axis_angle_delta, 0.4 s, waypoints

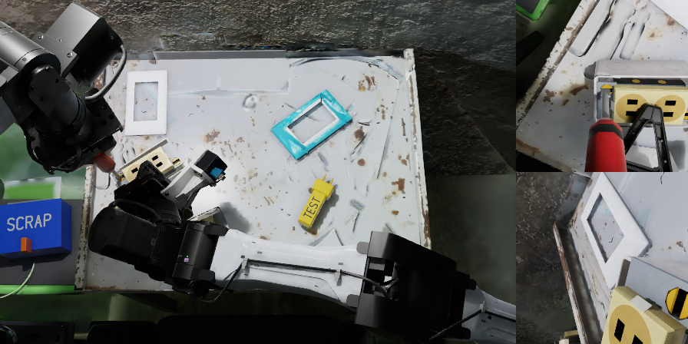R 263 190 720, 83 32 -45, -29 -44 -85, 0. L 252 236 815, 1 -1 -100, 57 -82 1, 22. Camera -1 -8 1504, 31 4 -95, 1 -100 -3

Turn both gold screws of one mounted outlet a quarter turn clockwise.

right position: -0.1 -0.3 -0.7; rotation: -0.93 0.34 0.12 2.5
left position: -0.1 0.0 -0.7; rotation: 0.15 0.88 -0.44 0.4; gripper: 1.0
